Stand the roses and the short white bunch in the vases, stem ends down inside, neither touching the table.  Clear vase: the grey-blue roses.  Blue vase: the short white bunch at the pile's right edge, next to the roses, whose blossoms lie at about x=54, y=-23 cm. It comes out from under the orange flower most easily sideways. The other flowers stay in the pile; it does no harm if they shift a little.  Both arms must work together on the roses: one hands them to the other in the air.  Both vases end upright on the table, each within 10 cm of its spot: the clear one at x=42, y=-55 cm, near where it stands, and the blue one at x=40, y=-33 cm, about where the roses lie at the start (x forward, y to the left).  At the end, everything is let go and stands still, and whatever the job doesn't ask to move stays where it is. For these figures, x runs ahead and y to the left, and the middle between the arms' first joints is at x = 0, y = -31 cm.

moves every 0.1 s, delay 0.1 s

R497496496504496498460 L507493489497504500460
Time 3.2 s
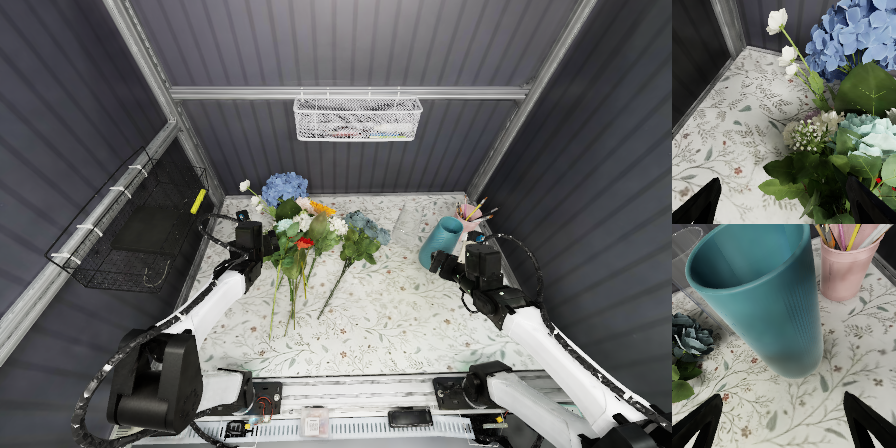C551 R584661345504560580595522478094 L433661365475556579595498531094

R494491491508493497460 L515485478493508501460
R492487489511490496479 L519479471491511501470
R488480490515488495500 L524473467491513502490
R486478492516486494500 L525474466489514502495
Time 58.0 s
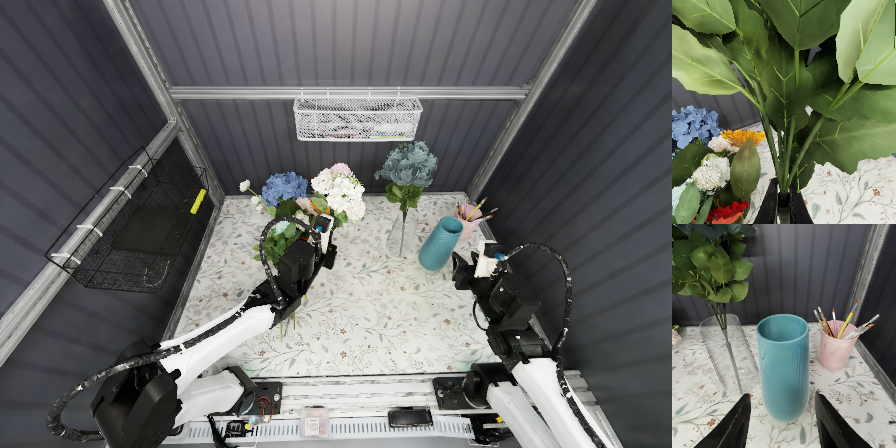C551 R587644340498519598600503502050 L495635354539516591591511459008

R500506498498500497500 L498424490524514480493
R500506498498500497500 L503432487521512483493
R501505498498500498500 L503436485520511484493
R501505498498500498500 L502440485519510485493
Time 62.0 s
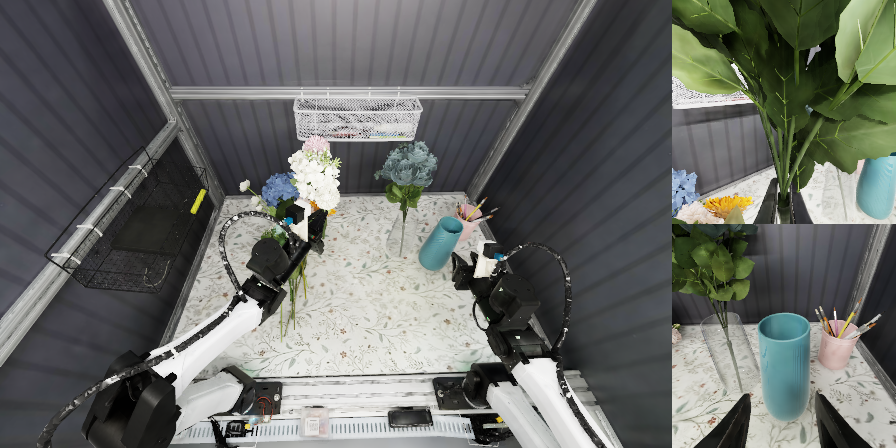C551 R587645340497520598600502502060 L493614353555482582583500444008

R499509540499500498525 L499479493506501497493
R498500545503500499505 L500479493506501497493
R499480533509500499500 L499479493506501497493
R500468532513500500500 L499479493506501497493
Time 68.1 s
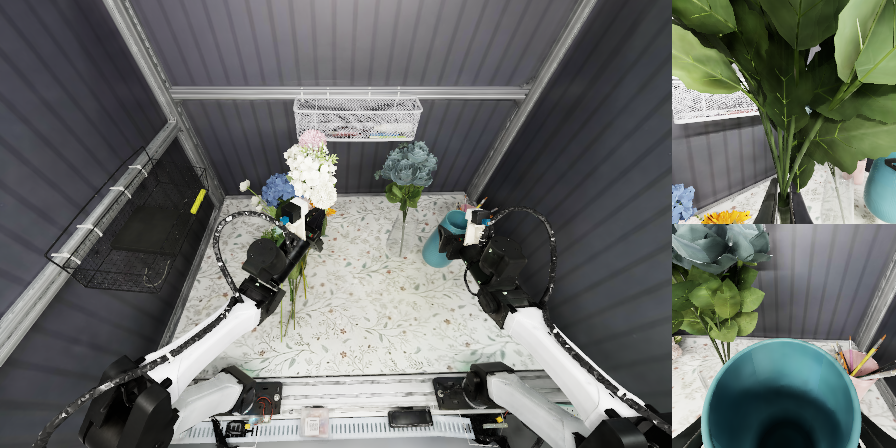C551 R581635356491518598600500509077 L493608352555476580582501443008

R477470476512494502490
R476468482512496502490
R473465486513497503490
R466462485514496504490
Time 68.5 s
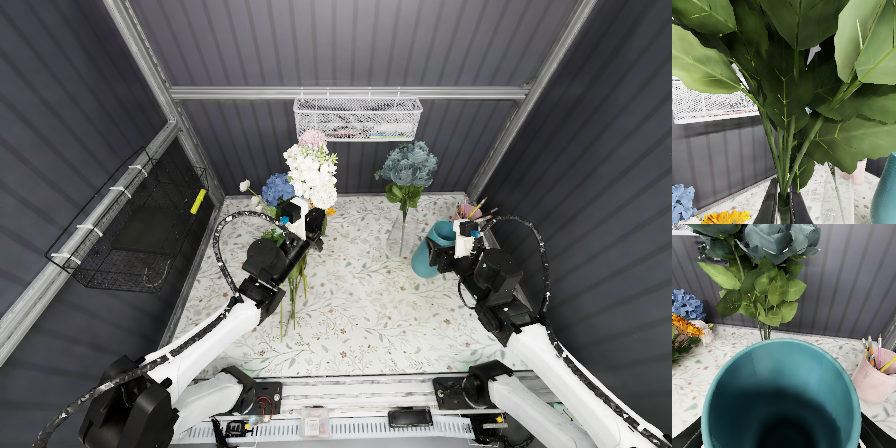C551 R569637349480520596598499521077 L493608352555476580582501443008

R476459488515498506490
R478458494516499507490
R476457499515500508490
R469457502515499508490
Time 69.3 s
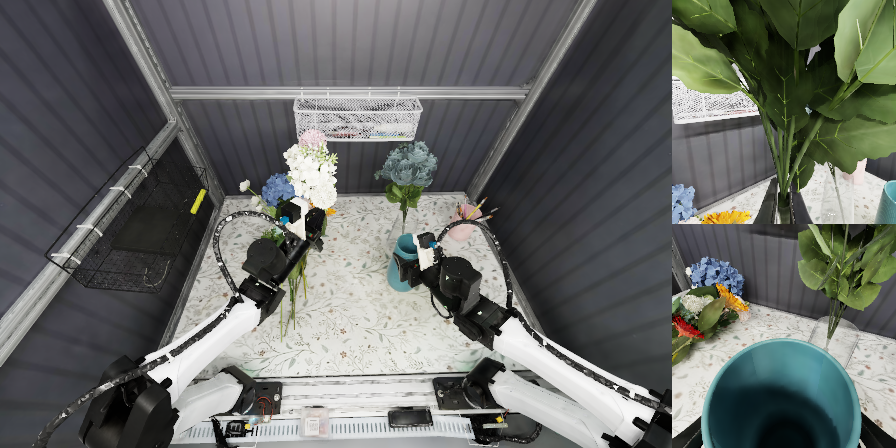C551 R547645344467529590593494537077 L493608352555476580582501443008

R487429512521501516490
R497428508521503517490
R485430511520501516490
R483432511519500516490
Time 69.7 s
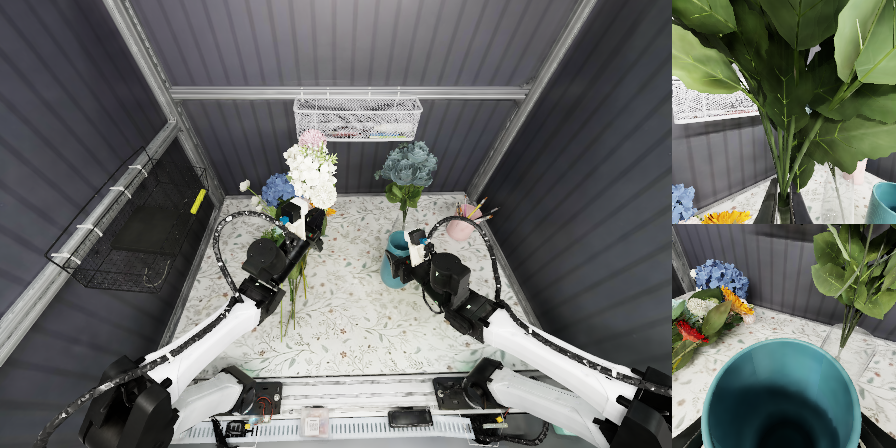C551 R542645346465528589592494538077 L493608352555476580582501443008

R472435517519498516490
R467438521518496517490
R460439525518495517490
R469436519518496517490
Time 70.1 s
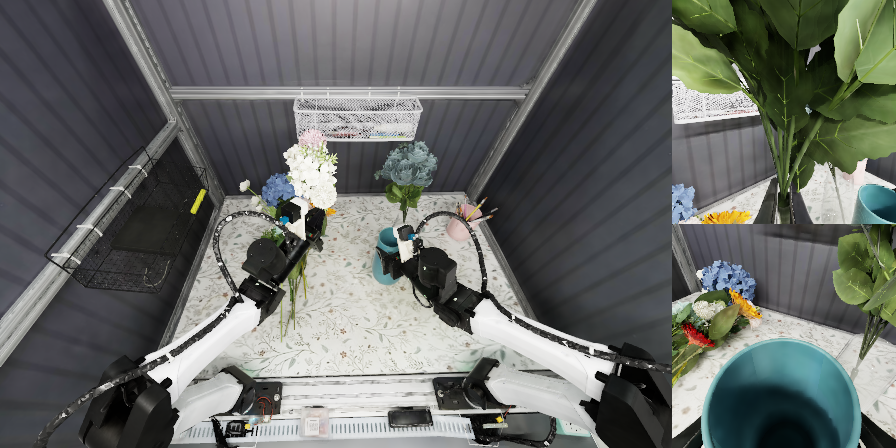C551 R535646350462529588591494541077 L493608352555476580582501443008

R479433513519497518490
R476432514519496519490
R480432514519498518490
R470436520518496518490
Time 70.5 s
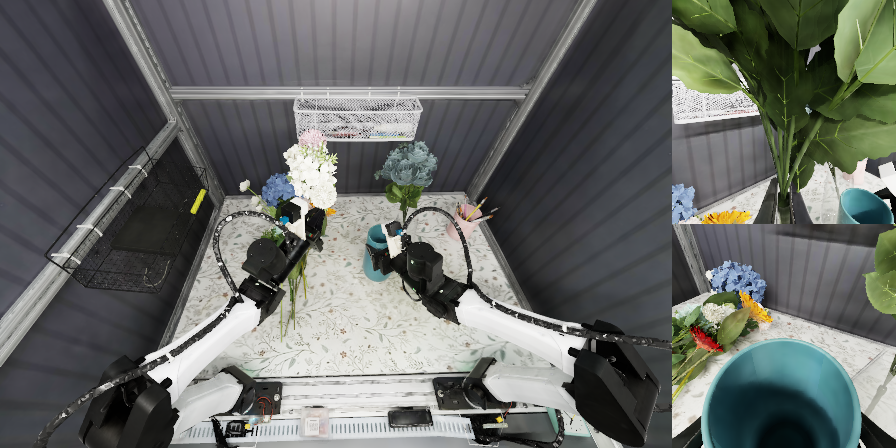C551 R527647354458528586589495545077 L493608352555476580582501443008

R464439521517494517490
R467438519517495517490
R472449515516495517490
R477460512515496516490
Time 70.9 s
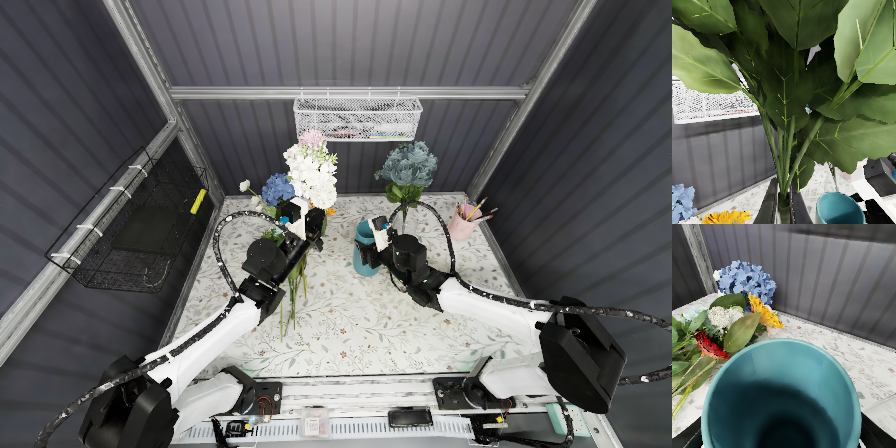C551 R520649358454529584587496549077 L493608352555476580582501443008

R483468510514498515490
R487474508512499513490
R491473505511500512490
R493478503509500510490
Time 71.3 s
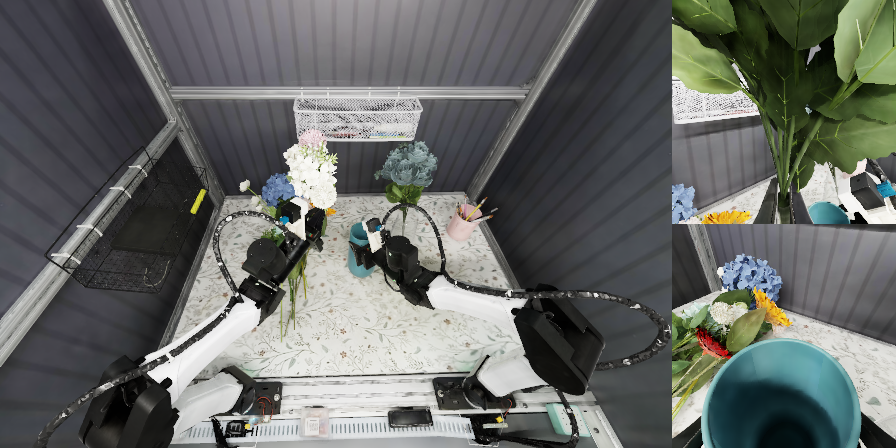C551 R517654360452528583586497551077 L493608352555476580582501443008

R494485502506500508490
R495490502505500507490
R496494501503500505490
R496494500503500505490
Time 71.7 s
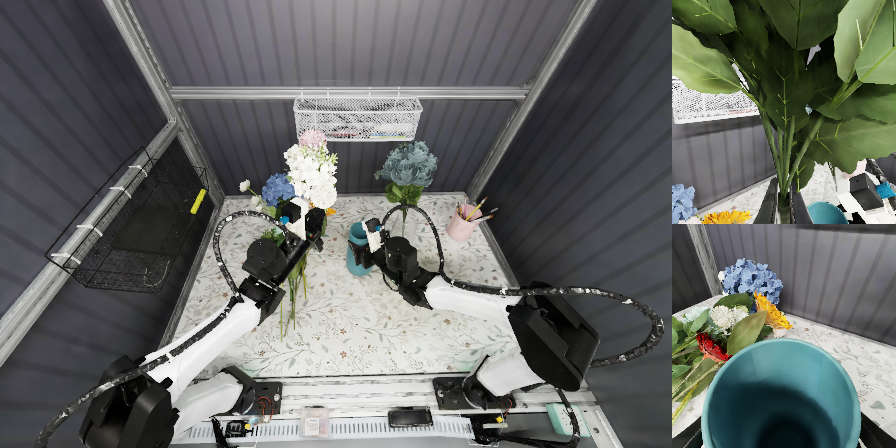C551 R516654361451526583586499551077 L493608352555476580582501443008

R497497500502500504490
R497500500501500503490
R497503499
R497506499500500501490
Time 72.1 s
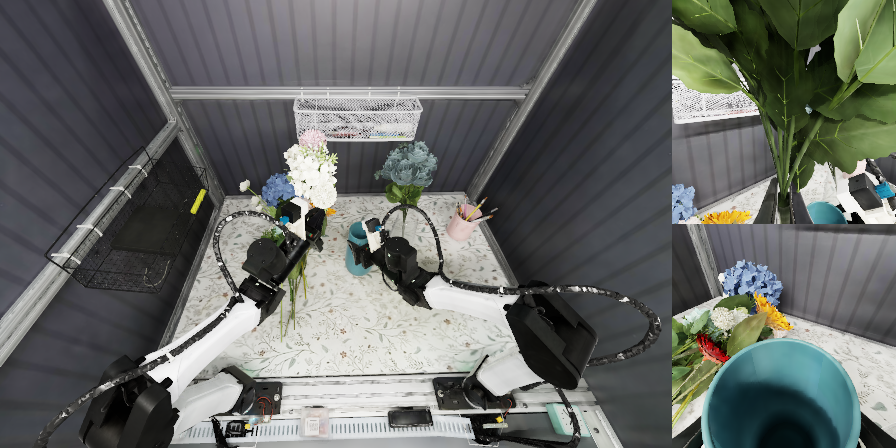C551 R516654361451525584586499551077 L493608352555476580582501443008

R498509499499500501490
R498509498
R498510498
R498509498
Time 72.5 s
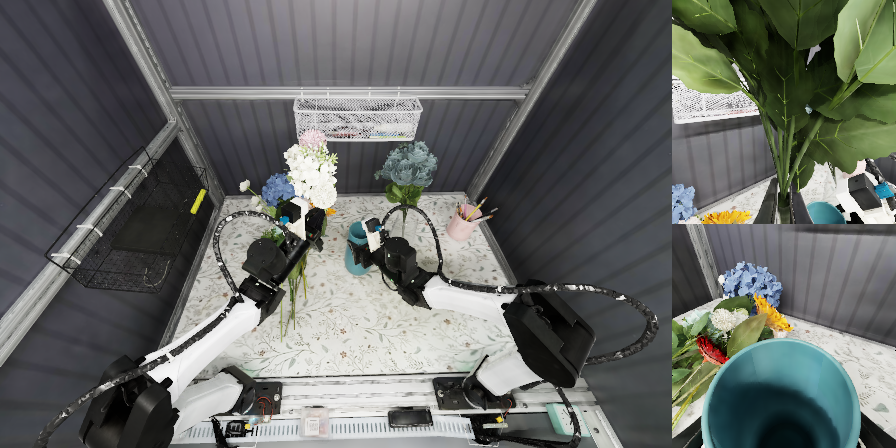C551 R516654362451525584586500551077 L493608352555476580582501443008

R498509498
R499509497
R499509497
R499509497
R499509497
R499509497
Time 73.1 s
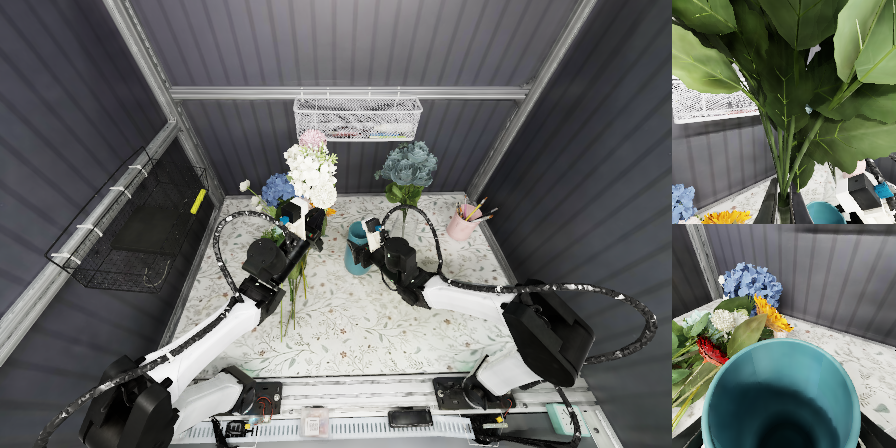C551 R516654362451524584586500550077 L493608352555476580582501443008

R499509498
R499509498
R499509498498499498490
R499509497497499498490
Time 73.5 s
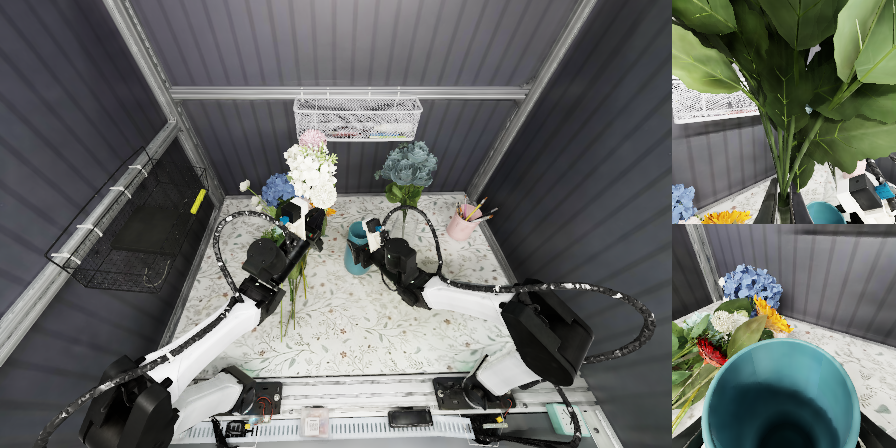C551 R516654362451523584586500550077 L493608352555476580582501443008

R499509497497499498490
R499509497497499498490
R499509497497499498490
R499509497497499498490
R499509497497499498490
R499508497497499498490
R499508498498499498490
R499508498498499498490
R499508498498499498490
R499508497497499498490
R499508498497499498490
R499508498498499498490
R499508498498499498490
R499508498498499498518
R499508498498499498518
R499508498498499498516
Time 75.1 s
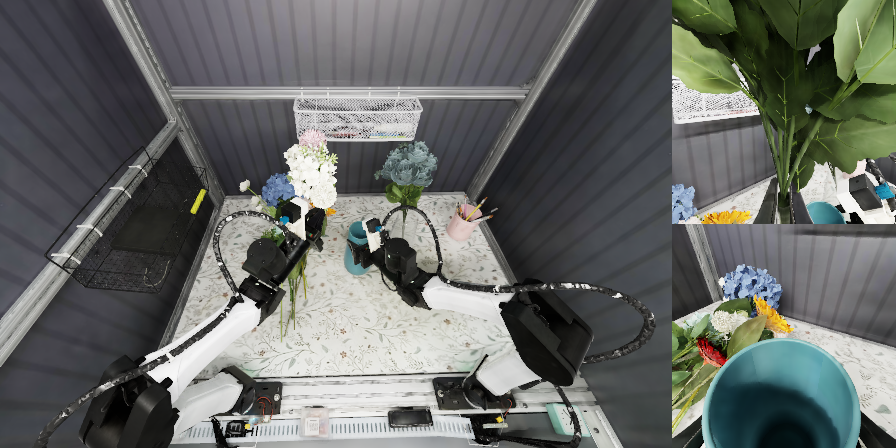C551 R515655362451524584586500551086 L493608352555476580582501443008

hold
R502492502
R502493501
R510488489
R517483477502501502500
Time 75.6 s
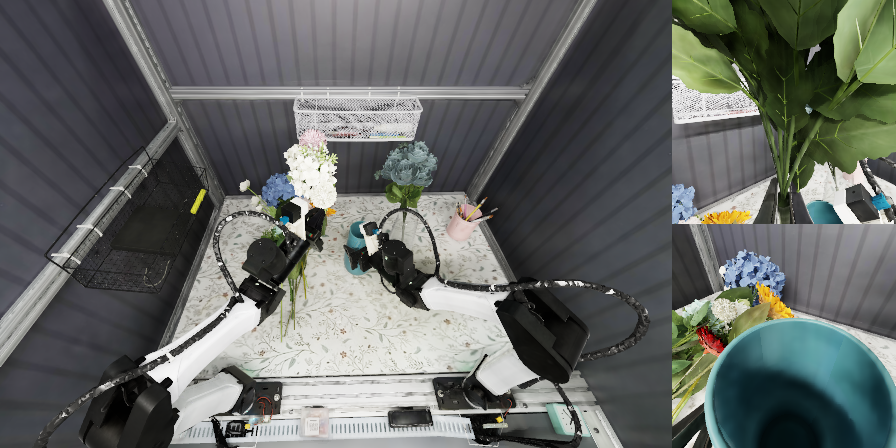C551 R515658361451528582586500552094 L493608352555476580582501443008

R523477467503501502500
R517470477505502504500
R520467480507501506500
R525472480507500506500
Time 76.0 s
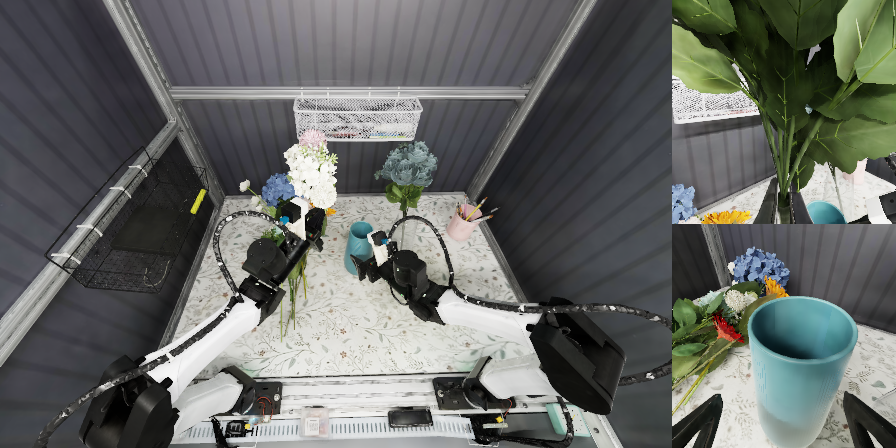C551 R519656351448528581584500554094 L493608352555476580582501443008

R532475474507499506500
R523473482507499506500
R524470484509497507500 L512501504
R527473483510495507500 L523501509
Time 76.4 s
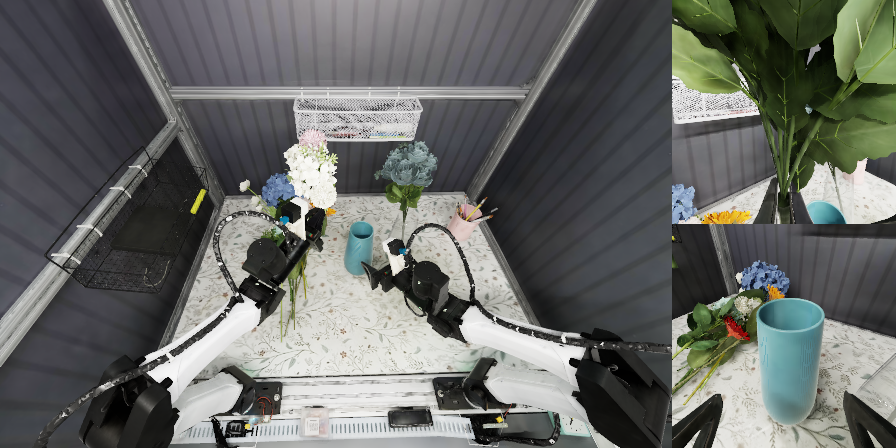C551 R527651342445523581583501556094 L493608352555476580582501443008

R534474477510493507500 L531501512
R523474482510494506500 L524499508
R520472481511492506500 L521495508502498499493
R521477479510490505500 L521493509503497498493
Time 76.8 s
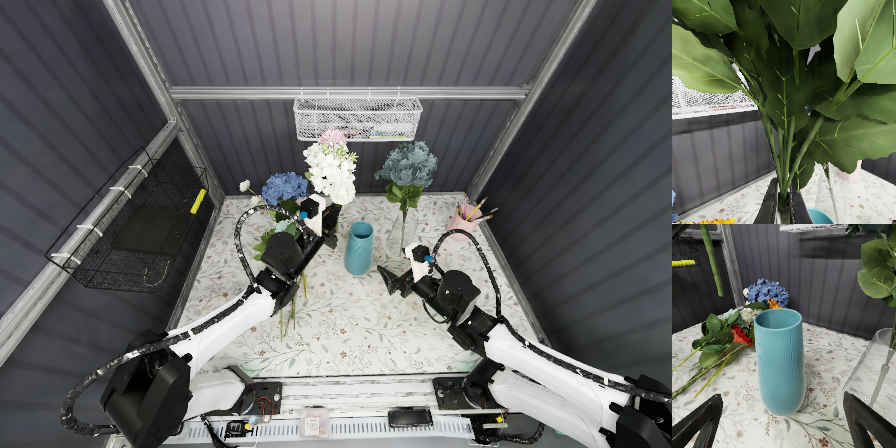C551 R536646336440513579580503560094 L502611355557479579581500442008

R526480476509490505500 L525493510503498498493
R522478478509491505500 L522496508502498499493
R509484484507492503500 L518497507501497499493
R501492491504494501500 L516495506502497499493
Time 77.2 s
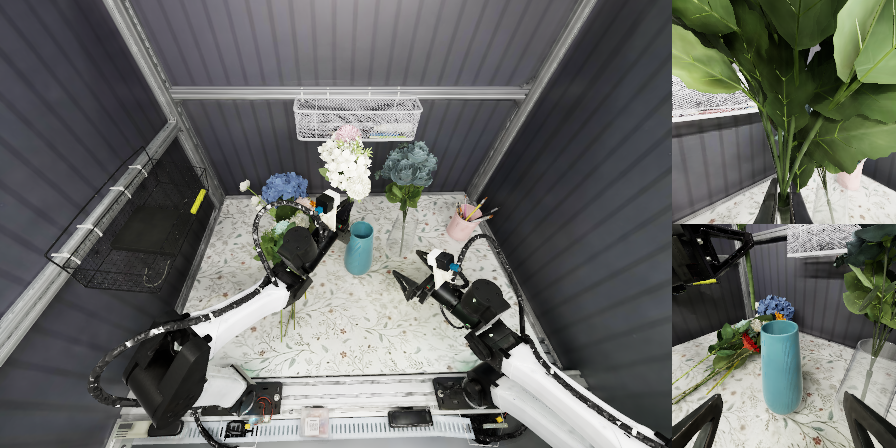C551 R544640330435503576576502565094 L510610359557478579581500442008

R498496496502497500500 L515495505
R500496499 L513497504
R502493500503501500500 L511498503
R503493501503501501500 L509498503
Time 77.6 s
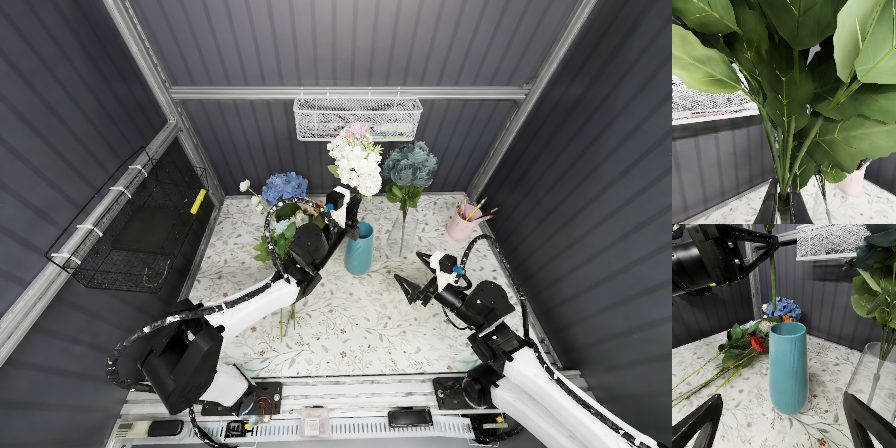C551 R544640328431503573573503569094 L515610361556477580582500443008

R504492501504501501500 L509497502
R504492501504502501500 L509498502
R503491501504502501500 L510498502
R503490501504502501500 L508499501
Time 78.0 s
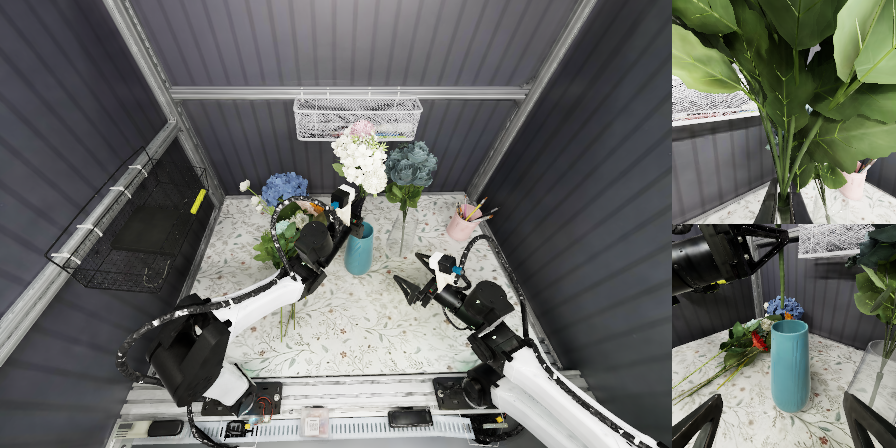C551 R543641328431504572572503569094 L517610362555477580582500443008

R505489502504502501500 L505499500
R505489502504502501500 L503499498
R504489502504502501500 L502498498
R503489502505502501500 L502498498
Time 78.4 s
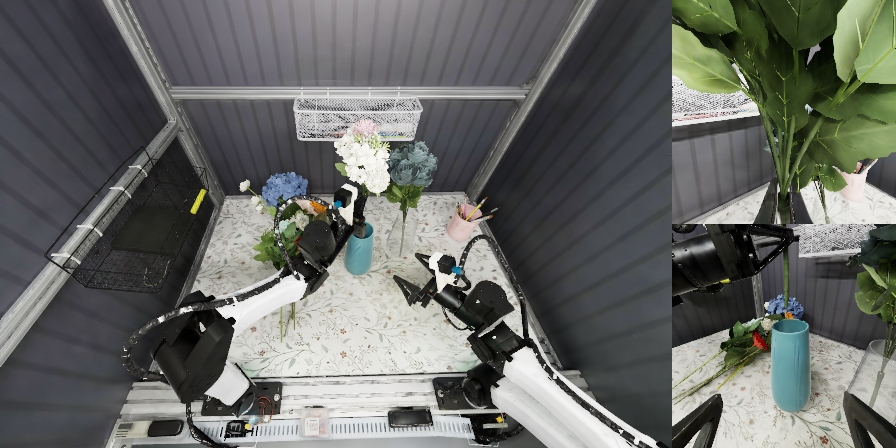C551 R543641328430504572572503570094 L518610363555477580582500443008

R504489502505502501500 L502498498
R505489502505503501500 L502498498
R505488502505503501500 L502498498
R504488502505502501500 L502498498
R505488503505503501500
R505488502505503501500
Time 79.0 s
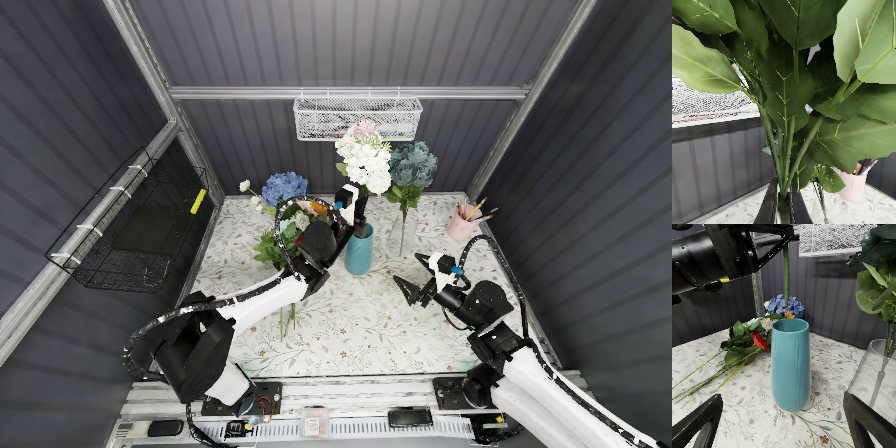C551 R543641328430504572572503570094 L519609362555476580583501444008

R505488502505503501500
R505488503505503501500
R505488503505503501500
R505488503505503501500
R505488503505503501500
R505488503505503501500
R504488502505502501500
R503489501504502501500
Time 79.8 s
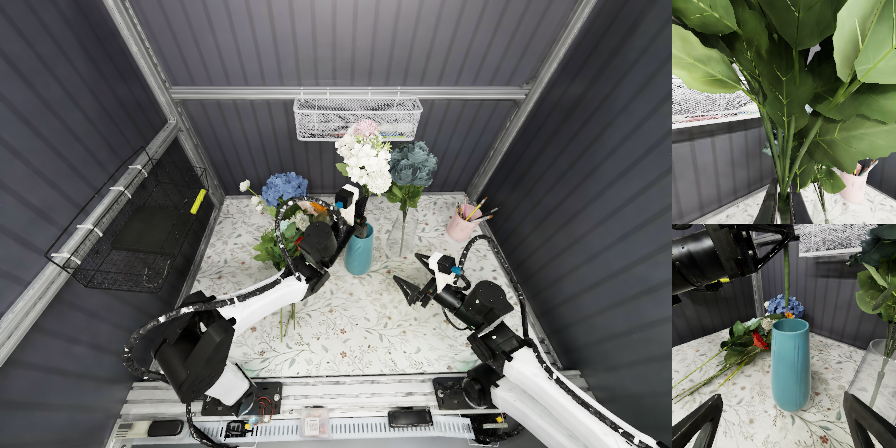C551 R543641328430504572572503570094 L519609362555476580583501444008

R503490501504502501500
R503491502503502501500
R502492502503501501500
R502492502503501501500
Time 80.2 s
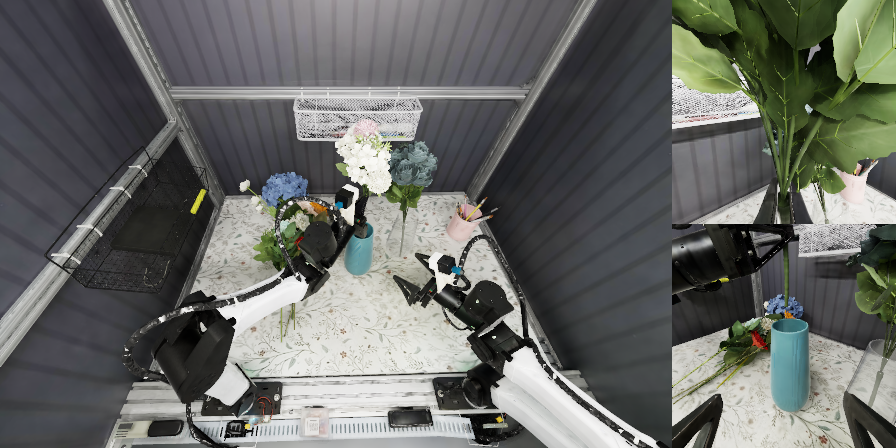C551 R543641328431504572572503569094 L519609362555476580583501444008

R502492501503501501500
R502491501503501501500
R502491501503501501500
R502492501503501501500 L501516501497500502493
R502492501503501501500 L501531501494500504493
R502492501503501501500 L502538501493500505493
R502492501503501501500 L501549500491500506493
R502492501503501501500 L501552499491500506493
R501492501503501501500 L500549499491500505493
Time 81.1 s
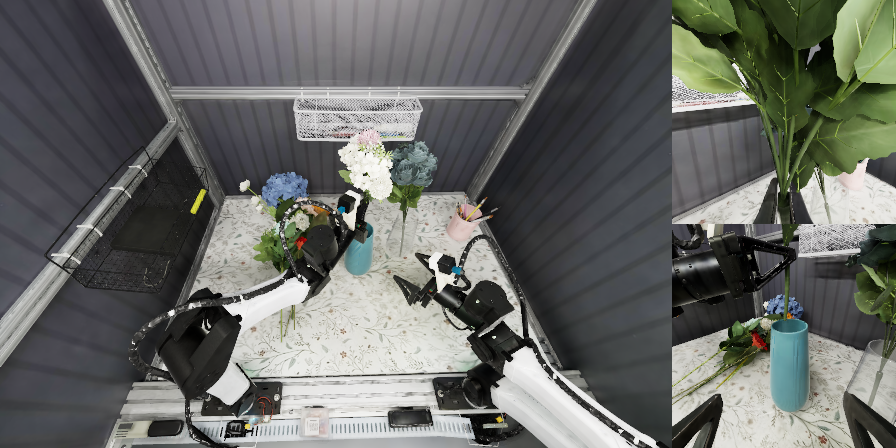C551 R543641328431504572572502569094 L520618363556482581583502444008

R501494501 L498541497494500503493
R501495501 L497532496496500501493
R501496501 L496526496
R501497501 L497518496
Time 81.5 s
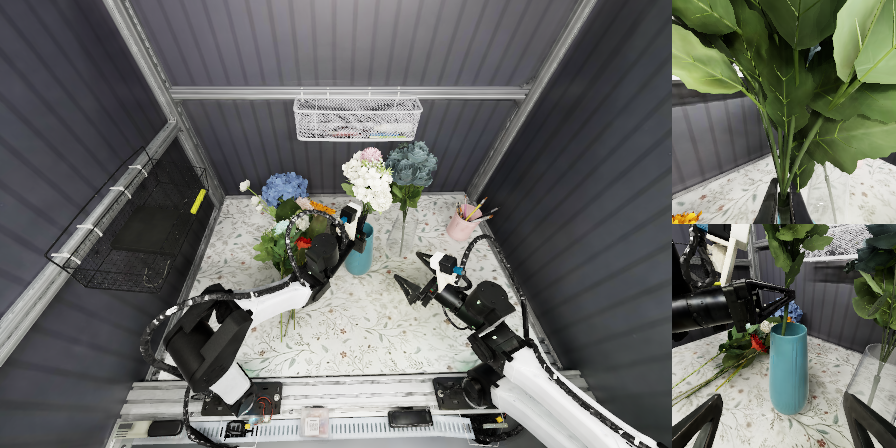C551 R544640328431502572572502569094 L520629362556490582583502444008

R501497501 L496516496
R500497501 L496515496
R500497501 L496517496
R500497501 L497519496
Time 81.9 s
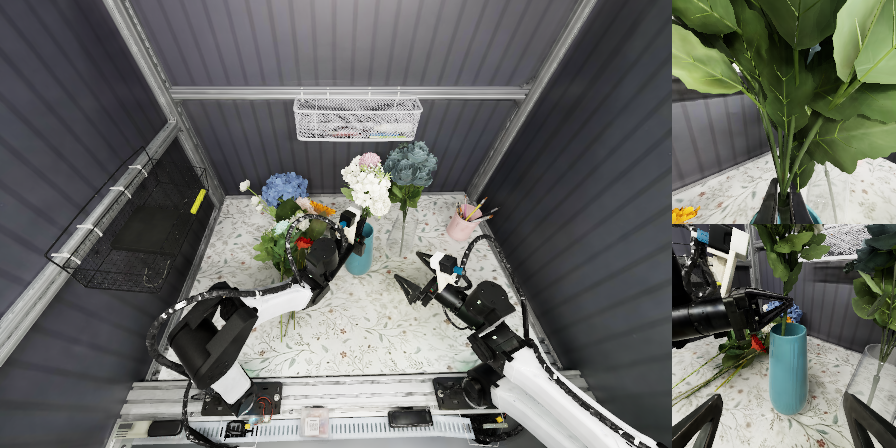C551 R544640328431502572572501569094 L520632362556489582583502444008

R500497501 L496519496
R500497501 L496518496
R500497500 L496515496
R500497500 L497512497
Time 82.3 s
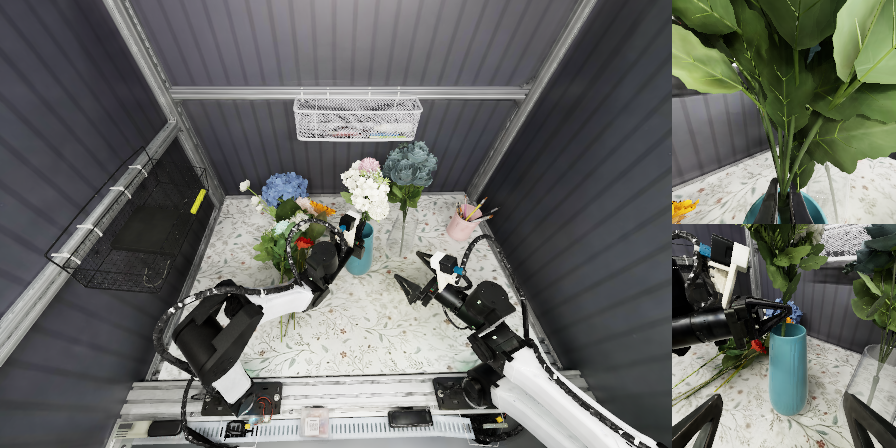C551 R544640328431502572572501569094 L520635362556489582583502444008

R500498500 L497510497
R500498501 L497509497
R500498501 L497510497
L497510497
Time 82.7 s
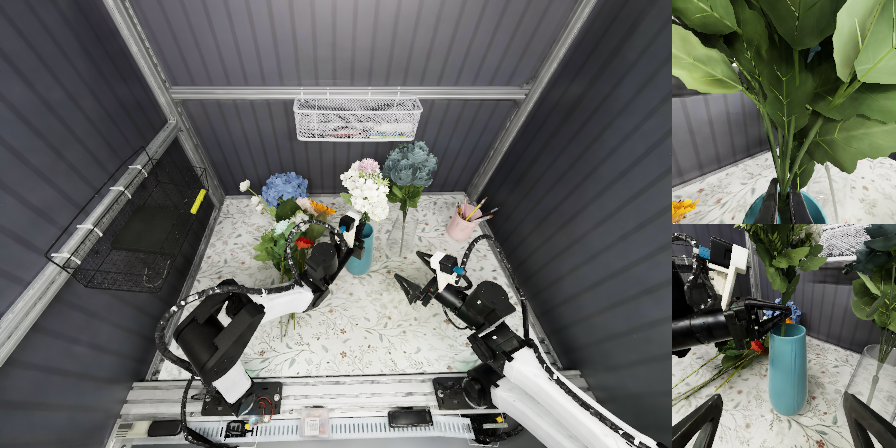C551 R544640328431502573573501569094 L519635362556488582583502444008

R500498500 L497510497
R500497500 L497511497
R500498500 L497510497
L497510497
L497511497
L497511497
L497511497
L497511497
L497511497
L497509498
L499504499
L499501499
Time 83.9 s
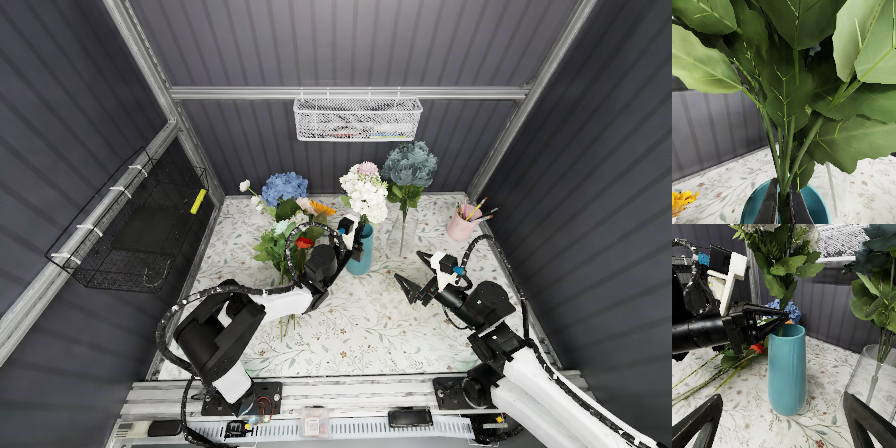C551 R544640328431502573573501569094 L519637361556490582583501444008

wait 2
L499500500500500500514
L500500499500500500509
L500500500500500500506
hold
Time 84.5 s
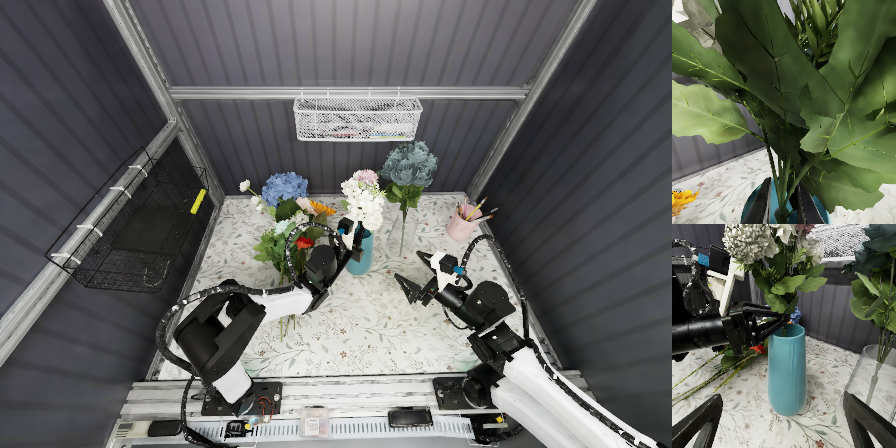C551 R544640328431502573573501568094 L519637361556490582583501444017

hold
hold
hold
hold
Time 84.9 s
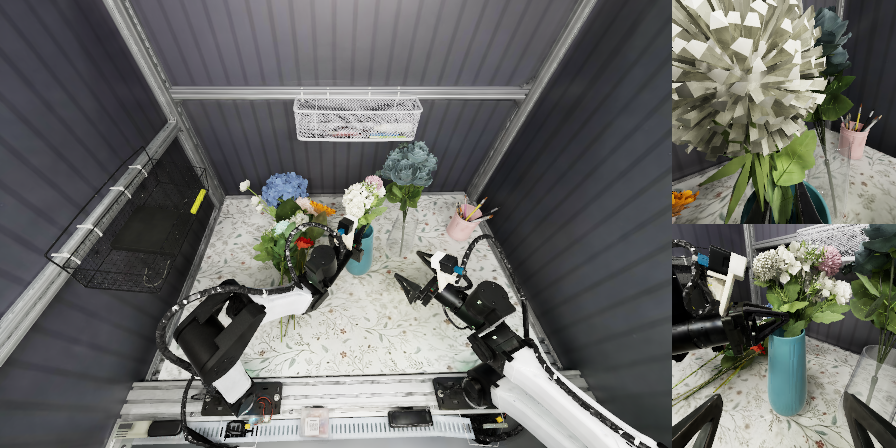C551 R544639328431502573573501568094 L519637361556490582583501444016

hold
hold
hold
L499501500500500500529
L499501500500500500529
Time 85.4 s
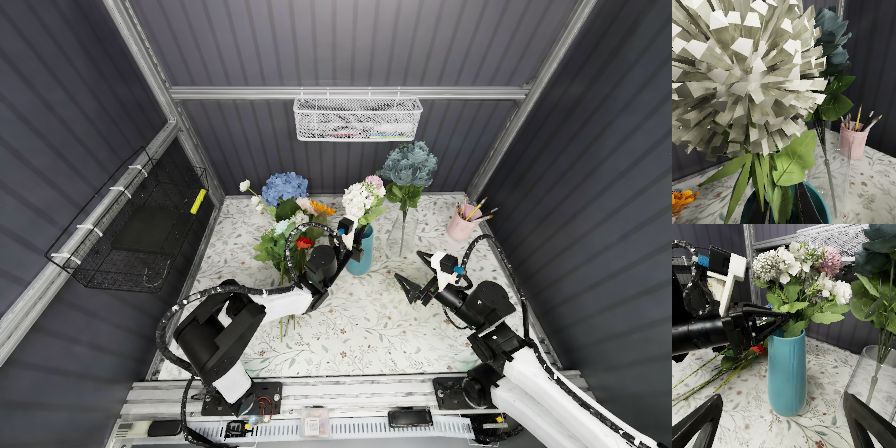C551 R544639328431501573573501568094 L519637361556490582583501444023

L499501500500500500515
hold
hold
hold
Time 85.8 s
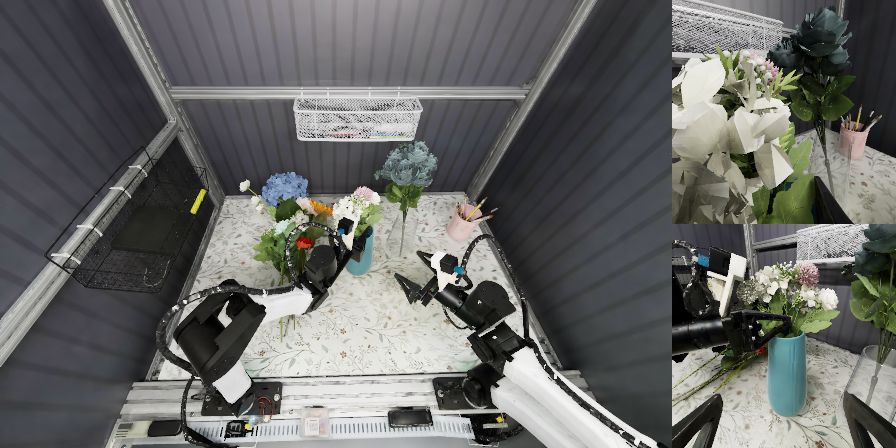C551 R544639328431501573573501568094 L519637361556490582583501444044

L495501493
L491501486
L487499480
L485489477
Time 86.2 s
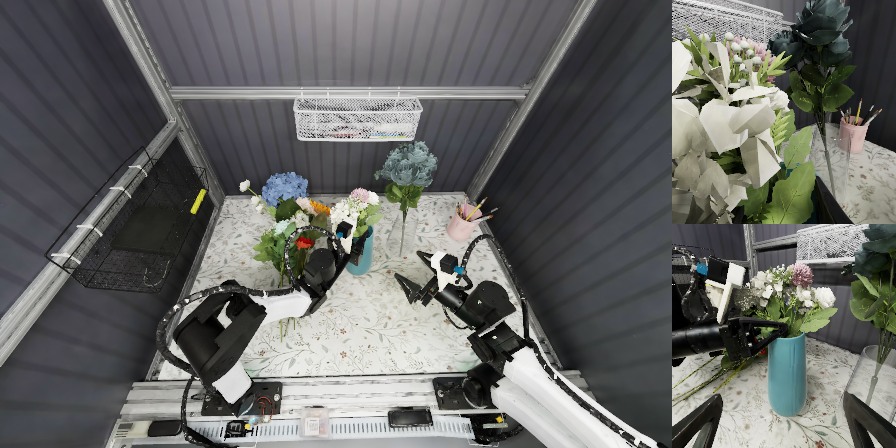C551 R544639328431501573573501568094 L517641359556492582583501444044

L485486477
L486484477503500498500
L482484472503500499500
L478484466
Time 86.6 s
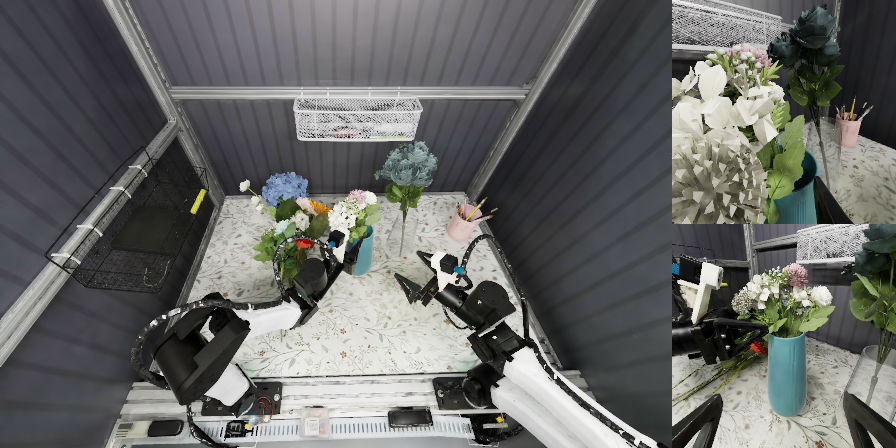C551 R544639328431501573573501568094 L512640352557492582582500443044

L476484464
L481488473
L484494478
L486500482499498503500
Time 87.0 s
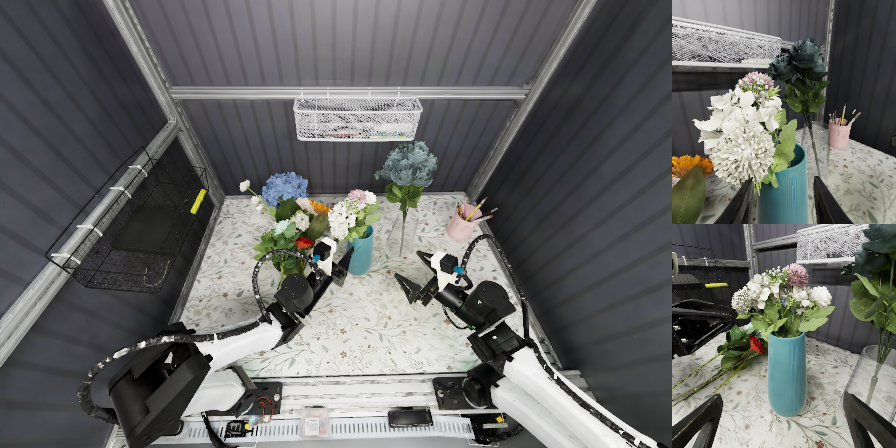C551 R544639328431501573573501568094 L505634341557487581582499442044

L487502482498499503500
L489500484499499503500
L491501488499499503500
L493503490498499503500
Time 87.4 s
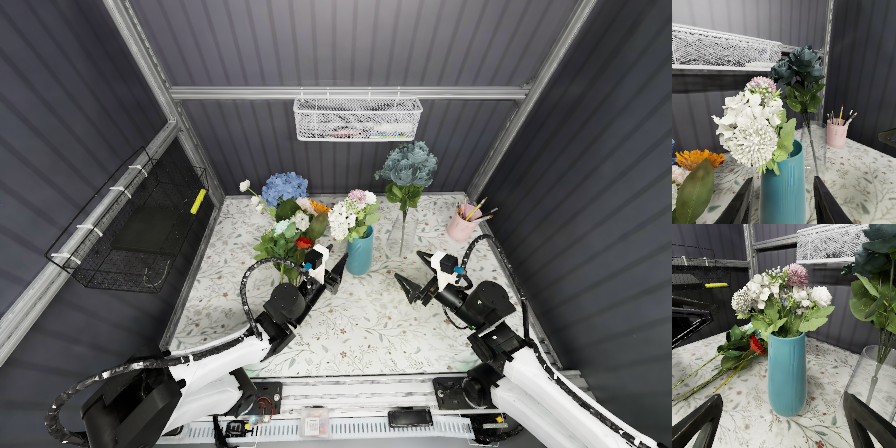C551 R544639328431501573573501568094 L501633335557487581582499443044

L493505492498499504500
L494504492499499503500
L494503492499499503500
L495503492499499503500
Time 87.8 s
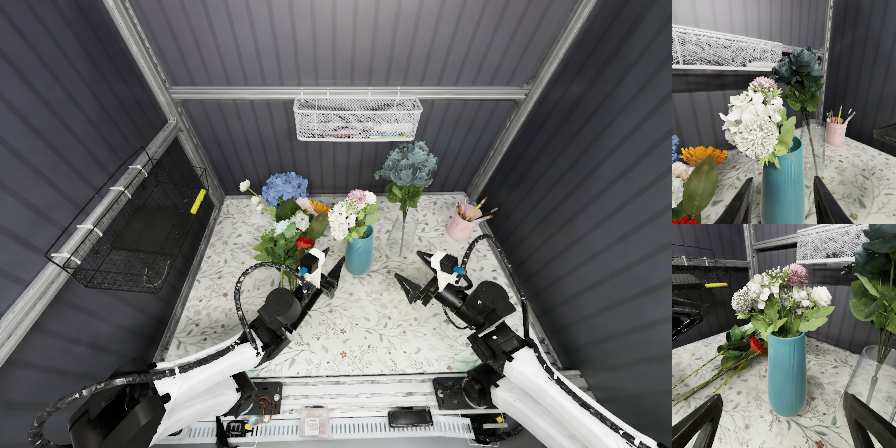C551 R544639328431501573573501568094 L500633333557487581582499443044

L495502493499499503500
L497502496499499503500
L498504498499499503500
L499505499499499503500
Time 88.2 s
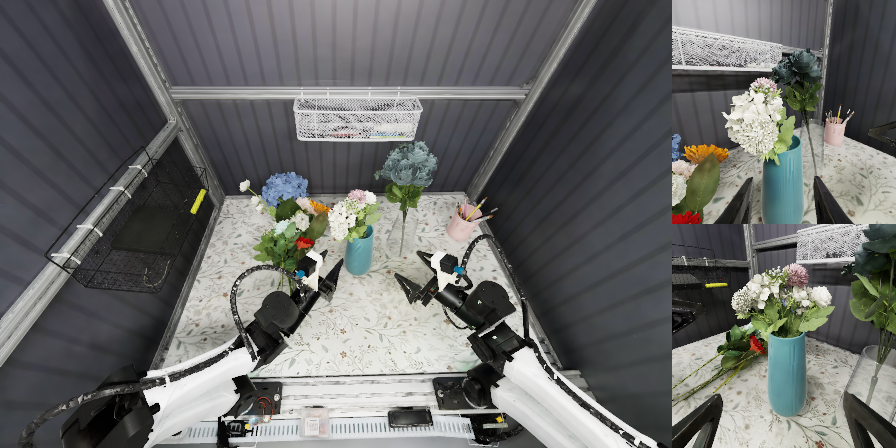C551 R544639328431501573573501568094 L498632331557487582582499443044

L499504499499499503500
L499503499500499503500
L499503499500499503500
L499503499
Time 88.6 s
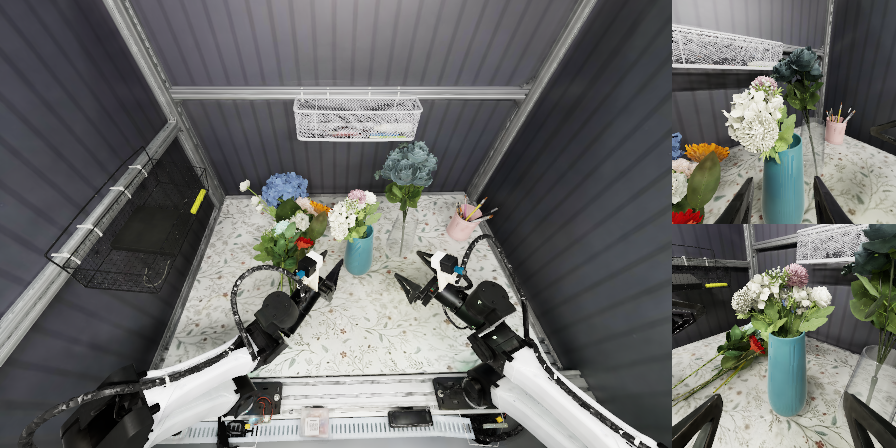C551 R544639328431501573573501568094 L498633331556488582582499443044

L499503499
L499502499
L500502499
L500502499
L500502499
L499502499
L499502499
L499502499
L499502499
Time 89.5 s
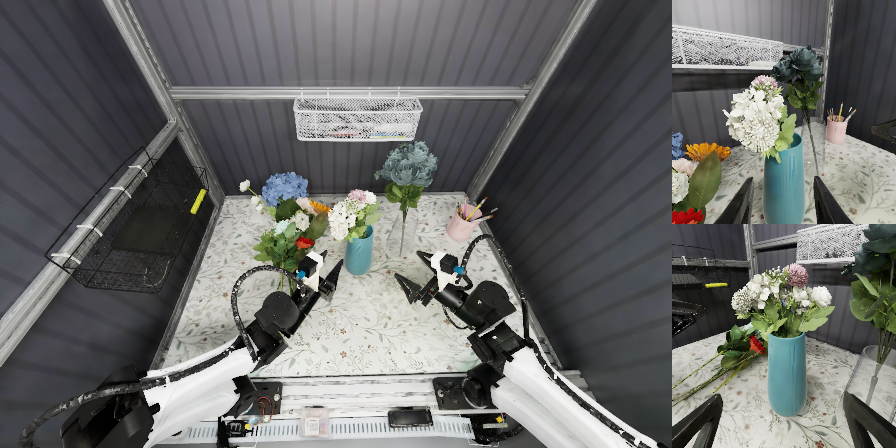C551 R544639328431501573573501568094 L498633331556488582583500444044

L499502499
hold
hold
hold
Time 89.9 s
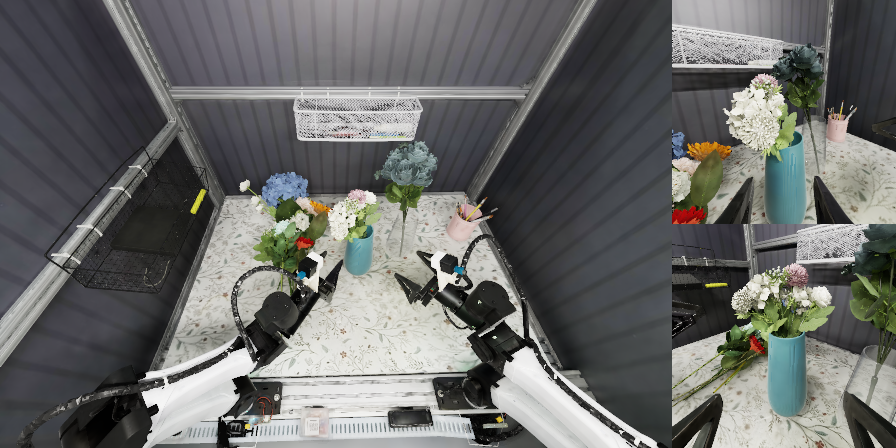C551 R544639328431501573573501568094 L498633331556489582583501444044

hold
hold
hold
hold
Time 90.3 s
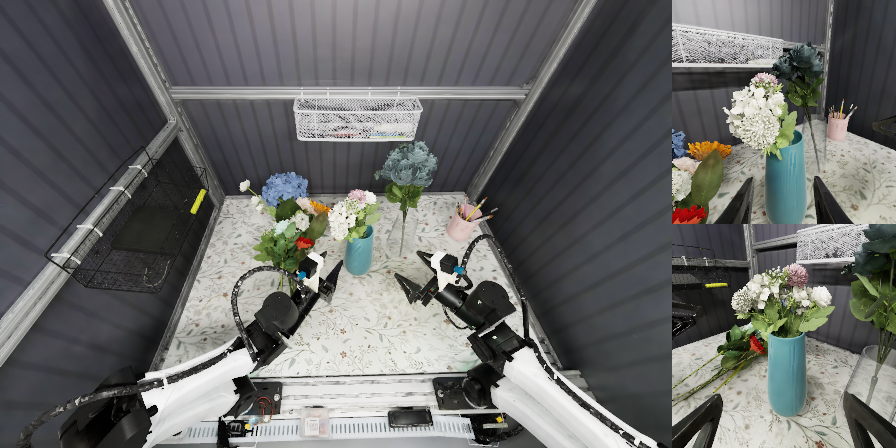C551 R544639328431501573573501568094 L498634331556489582583501444044

hold
hold
hold
hold
